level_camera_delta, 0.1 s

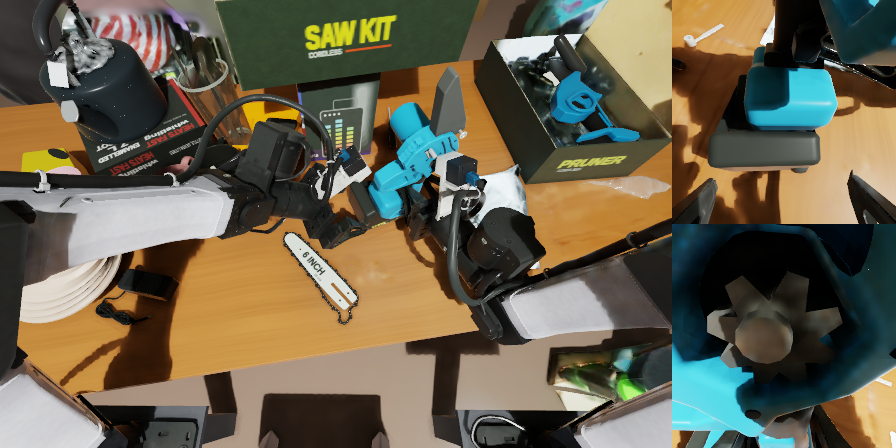R 128 423 322, -41 6 91, 91 5 40, 39. L 22 472 300, 75 61 25, 35 -5 -93, 91. Camera 556, 0 87 49, 100 1 0

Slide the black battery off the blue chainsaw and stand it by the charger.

R499500500500499500461 L520519520500496501501
